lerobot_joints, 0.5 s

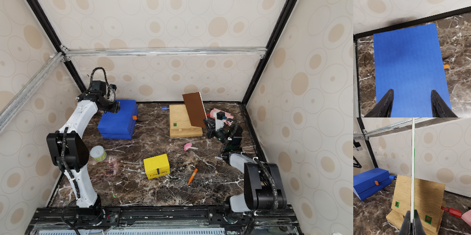R joints -1 83 32 48 -36 5, 400 -216 231, 82 57 -4, 56 -82 -12, 4. L joints 0 115 108 -47 2 12, 523 297 207, 58 -4 -81, -20 -98 -10, 52. Camera -127 -55 897, 64 -1 -77, -1 -100 0
{"right_j1.pos": -0.8, "right_j2.pos": 82.8, "right_j3.pos": 31.6, "right_j4.pos": 48.2, "right_j5.pos": -35.6, "right_j6.pos": 4.9, "right_grip.pos": 4, "left_j1.pos": -0.1, "left_j2.pos": 115.3, "left_j3.pos": 108.1, "left_j4.pos": -47.4, "left_j5.pos": 2.0, "left_j6.pos": 12.4, "left_grip.pos": 54}

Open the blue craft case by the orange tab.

{"right_j1.pos": -7.4, "right_j2.pos": 83.6, "right_j3.pos": 31.3, "right_j4.pos": 54.2, "right_j5.pos": -45.0, "right_j6.pos": -21.4, "right_grip.pos": 0, "left_j1.pos": -10.5, "left_j2.pos": 108.2, "left_j3.pos": 90.3, "left_j4.pos": -24.8, "left_j5.pos": -13.3, "left_j6.pos": 29.1, "left_grip.pos": 54}
